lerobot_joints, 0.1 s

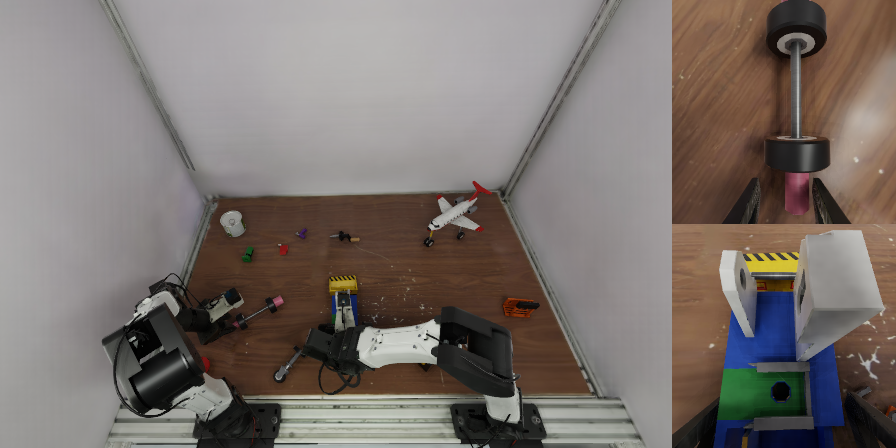R joints 73 114 69 -29 42 66, 219 44 31, 69 -1 -72, 1 -100 2, 91. L joints 37 88 45 -49 32 96, 230 372 38, 29 -43 -85, -84 -54 -1, 38. Camera -110 37 879, 64 3 -77, 1 -100 -4
{"right_j1.pos": 73.3, "right_j2.pos": 114.2, "right_j3.pos": 68.9, "right_j4.pos": -28.5, "right_j5.pos": 41.9, "right_j6.pos": 65.6, "right_grip.pos": 99, "left_j1.pos": 37.0, "left_j2.pos": 88.2, "left_j3.pos": 44.6, "left_j4.pos": -49.0, "left_j5.pos": 31.7, "left_j6.pos": 95.9, "left_grip.pos": 42}

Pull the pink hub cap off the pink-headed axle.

{"right_j1.pos": 74.9, "right_j2.pos": 111.7, "right_j3.pos": 70.5, "right_j4.pos": -32.7, "right_j5.pos": 43.1, "right_j6.pos": 68.1, "right_grip.pos": 100, "left_j1.pos": 36.9, "left_j2.pos": 88.5, "left_j3.pos": 43.7, "left_j4.pos": -48.9, "left_j5.pos": 30.2, "left_j6.pos": 95.7, "left_grip.pos": 43}
